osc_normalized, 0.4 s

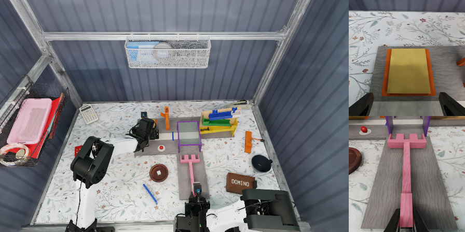R 150 -131 39, 85 4 -53, 3 -100 -2, 14. L 501 105 51, 76 3 -65, 3 -100 -1, 88. Camera -113 -45 925, 63 0 -78, -2 -100 -1

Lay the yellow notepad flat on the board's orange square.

[0.000, -0.002, -0.001, 0.000, 0.000, 0.000, 1.00, 0.000, 0.000, 0.000, 0.000, 0.000, 0.000, -0.99]
